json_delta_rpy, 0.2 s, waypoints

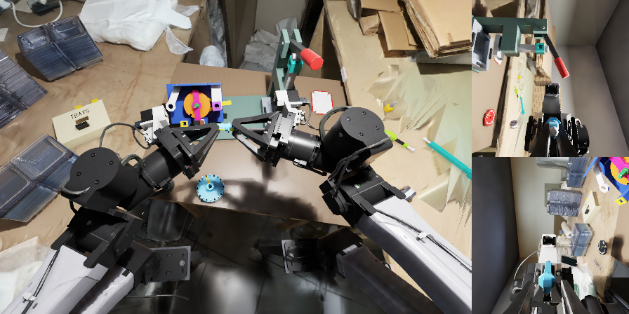R 233 -12 277, 39 92 -1, 2 -2 -100, 29. L 233 39 276, 62 -79 1, 2 3 100, 7. Camera 32 10 599, 41 -4 -91, -6 -100 1

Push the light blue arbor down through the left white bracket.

{"right": {"position": {"x": 1.5, "y": 0.5, "z": -2.6}, "rotation": {"roll": 0.0, "pitch": 1.6, "yaw": -0.7}, "grip": 0.00}, "left": {"position": {"x": 0.0, "y": 0.0, "z": 0.2}, "rotation": {"roll": -0.4, "pitch": -0.4, "yaw": -0.1}, "grip": 0.00}}
